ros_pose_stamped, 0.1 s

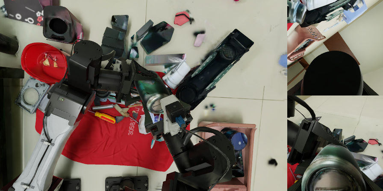R 422 -240 285, 79 35 -51, 37 -93 -6, 74. L 461 -221 250, -11 -97 -22, 77 -22 60, 70. Camera 464 -167 693, -7 -9 -99, 1 -100 9
right_pose: {position: {x: 0.4220, y: -0.2402, z: 0.2851}, orientation: {x: -0.856, y: -0.148, z: -0.480, w: 0.120}}
right_gripper: {position: 0.0735}
left_pose: {position: {x: 0.4613, y: -0.2212, z: 0.2498}, orientation: {x: 0.720, y: 0.304, z: -0.307, w: 0.544}}
left_gripper: {position: 0.0701}

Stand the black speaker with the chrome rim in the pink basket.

right_pose: {position: {x: 0.4223, y: -0.2410, z: 0.2923}, orientation: {x: -0.852, y: -0.148, z: -0.488, w: 0.115}}
right_gripper: {position: 0.0517}
left_pose: {position: {x: 0.4607, y: -0.2229, z: 0.2450}, orientation: {x: 0.721, y: 0.304, z: -0.310, w: 0.541}}
left_gripper: {position: 0.0520}
